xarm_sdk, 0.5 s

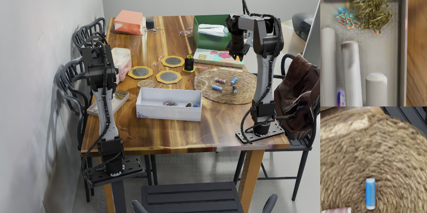R 395 -417 142, 24 -33 -91, -79 -61 1, 29. L 379 247 70, 29 -24 -93, -67 -74 -2, 15. Camera -790 398 873, 76 -26 -60, -33 -95 -1
right.set_servo_cartesian([394.7, -417.4, 142.3, 179.6, -24.0, -52.0])
right.set_gripper_position(262)
left.set_servo_cartesian([378.6, 247.1, 69.5, -178.9, -22.1, -42.6])
left.set_gripper_position(135)

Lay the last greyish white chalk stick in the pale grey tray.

right.set_gripper_position(274)
left.set_servo_cartesian([376.4, 244.7, 72.2, -180.1, -23.7, -42.7])
left.set_gripper_position(88)
